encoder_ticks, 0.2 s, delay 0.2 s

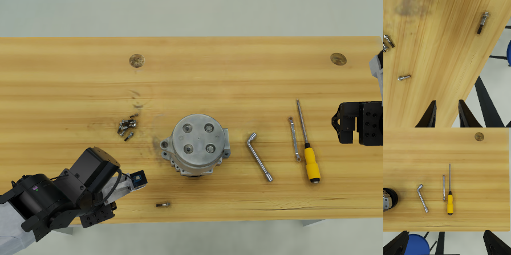R joints -12 77 97 -83 -5 -10, 281 -353 309, 47 0 -88, -1 -100 0, 95. L joints -42 74 52 -52 -5 30, 205 147 108, 26 -10 -96, -92 -33 -21, 30. Camera 59 -40 795, 41 -1 -91, -3 -100 0
1910,2925,3154,1109,1989,1930,95,1571,2890,2638,1451,1986,2392,30

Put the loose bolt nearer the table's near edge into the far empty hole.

1910,2925,3154,1109,1989,1930,95,1429,3047,2649,1569,1944,2441,29
